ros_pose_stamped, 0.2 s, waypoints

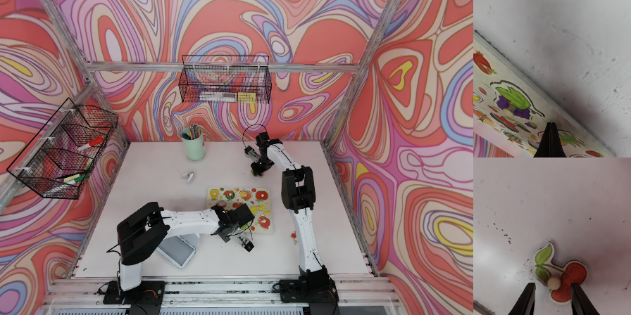R 515 -163 24, 18 16 -97, 64 -77 0, 36. L 233 -35 23, 38 -10 -92, -60 73 -32, 0. Camera -127 -48 895, 65 -1 -76, -1 -100 0
right_pose: {position: {x: 0.5152, y: -0.1629, z: 0.0243}, orientation: {x: -0.933, y: -0.339, z: -0.113, w: 0.043}}
right_gripper: {position: 0.0355}
left_pose: {position: {x: 0.2328, y: -0.0351, z: 0.0232}, orientation: {x: -0.347, y: 0.916, z: -0.115, w: 0.163}}
left_gripper: {position: 0.0000}

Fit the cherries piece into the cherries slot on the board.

right_pose: {position: {x: 0.5148, y: -0.1639, z: 0.0255}, orientation: {x: -0.934, y: -0.336, z: -0.113, w: 0.041}}
right_gripper: {position: 0.0357}
left_pose: {position: {x: 0.2312, y: -0.0341, z: 0.0212}, orientation: {x: -0.344, y: 0.919, z: -0.110, w: 0.159}}
